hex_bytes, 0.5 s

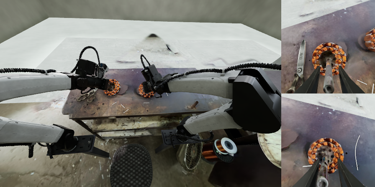R 75 453 425, -8 71 70, 96 -14 24, 45. L -204 451 428, 29 73 62, 93 -6 -36, 46. Camera 549, 3 79 61, 100 -4 0

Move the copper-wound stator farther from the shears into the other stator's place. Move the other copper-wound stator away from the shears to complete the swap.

7FF7FF80B80B80680BFFF80180080C7F5801805FD5
